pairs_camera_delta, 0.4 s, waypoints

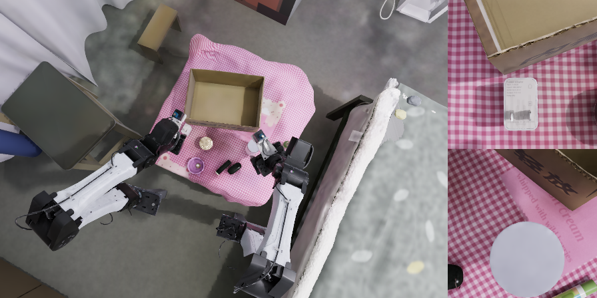R 132 13 807, -30 -30 91, 84 -53 10, 71. L -170 -56 853, 25 -32 91, 88 48 -7, 44. Camera 930, 0 -16 -99

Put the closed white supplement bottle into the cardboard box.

R: position x=-8 y=-20 z=+30 rotation rx=+1.8 ry=+0.8 rz=+0.5 grip=+1 | L: position x=+0 y=+0 z=-1 rotation rx=+0.0 ry=+0.0 rz=+0.0 grip=+1
